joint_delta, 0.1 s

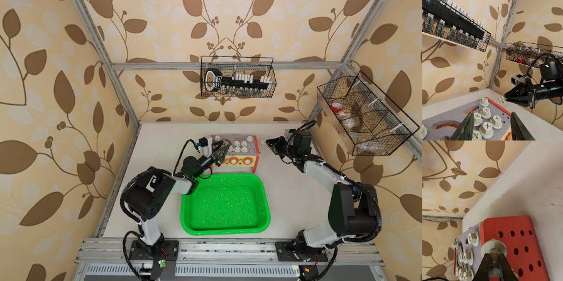R joints 1 90 56 3 -30 52, 445 -217 176, 74 51 -45, -14 -53 -83, 11. L joints -32 104 41 79 17 -21, 377 10 245, 62 -74 26, -78 -56 26, 43. Camera -112 57 875, 63 2 -77, 1 -100 -1

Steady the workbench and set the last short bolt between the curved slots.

R523465460684415642489 L525511536512557388501
